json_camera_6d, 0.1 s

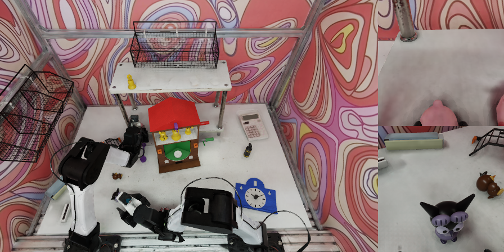R -260 310 801, -81 -19 55, 52 -66 54, 56. L -249 8 1016, -5 -54 84, 100 -4 3, 25. Camera 873, -1 -63 -78
{"right": {"position": [-0.260, 0.310, 0.801], "rotation": [-0.261, -0.726, -0.636, 0.519, -0.661, 0.541], "gripper": 0.056}, "left": {"position": [-0.249, 0.008, 1.016], "rotation": [-0.016, -0.844, -0.536, 0.999, -0.038, 0.031], "gripper": 0.025}}

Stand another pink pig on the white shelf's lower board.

{"right": {"position": [-0.260, 0.310, 0.801], "rotation": [-0.261, -0.726, -0.636, 0.521, -0.661, 0.540], "gripper": 0.056}, "left": {"position": [-0.246, -0.001, 1.016], "rotation": [-0.019, -0.835, -0.550, 0.999, -0.032, 0.014], "gripper": 0.021}}
